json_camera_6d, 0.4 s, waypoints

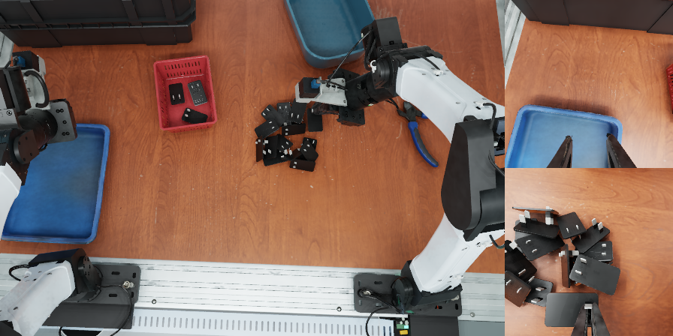R 133 -117 865, -60 18 78, -4 -98 20, 5. L -348 -98 772, -9 -33 94, 99 -13 5, 30. Camera 855, 2 -26 -96
{"right": {"position": [0.133, -0.117, 0.865], "rotation": [-0.803, -0.088, -0.590, -0.037, -0.980, 0.197], "gripper": 0.005}, "left": {"position": [-0.348, -0.098, 0.772], "rotation": [-0.101, -0.935, -0.339, 0.991, -0.125, 0.051], "gripper": 0.030}}

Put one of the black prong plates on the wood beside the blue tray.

{"right": {"position": [0.133, -0.125, 0.838], "rotation": [-0.800, -0.083, -0.595, -0.037, -0.982, 0.186], "gripper": 0.000}, "left": {"position": [-0.348, -0.098, 0.772], "rotation": [-0.101, -0.936, -0.337, 0.991, -0.125, 0.051], "gripper": 0.030}}
